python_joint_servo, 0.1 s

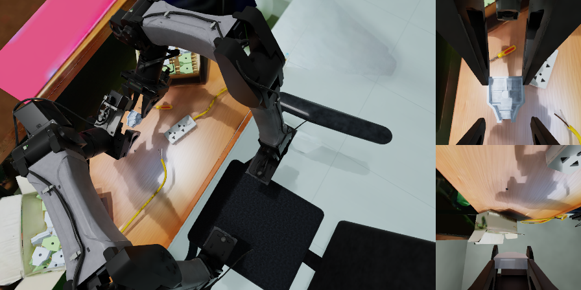R joints -1 114 96 -73 -51 85, 376 -72 153, -1 79 -61, -100 -3 -3, 36. L joints -19 111 98 -63 31 65, 372 -12 145, 3 -54 -84, -100 -4 -1, 52. Camera 87 -2 698, 11 -17 -98, -86 -52 0
right.servo_j([-0.020, 1.991, 1.674, -1.279, -0.896, 1.480])
right.gripper.move(0.036)
left.servo_j([-0.324, 1.937, 1.710, -1.091, 0.533, 1.132])
left.gripper.move(0.052)

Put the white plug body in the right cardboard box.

right.servo_j([-0.095, 1.978, 1.764, -1.346, -0.772, 1.385])
right.gripper.move(0.032)
left.servo_j([-0.280, 1.862, 1.645, -1.100, 0.525, 1.098])
left.gripper.move(0.053)
